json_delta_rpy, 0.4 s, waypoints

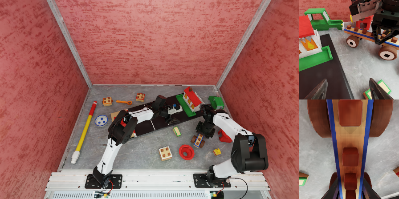R 249 -290 60, 0 1 -100, -56 -83 0, 31. L 366 -149 95, -5 -91 -41, -100 6 0, 66. Camera -119 58 886, 63 -1 -78, -1 -100 1

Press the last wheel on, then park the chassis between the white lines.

{"right": {"position": {"x": -5.4, "y": 0.1, "z": -12.5}, "rotation": {"roll": 0.0, "pitch": 0.3, "yaw": -0.1}, "grip": 0.01}, "left": {"position": {"x": 0.1, "y": 0.0, "z": 0.0}, "rotation": {"roll": 0.2, "pitch": 0.0, "yaw": 0.1}}}
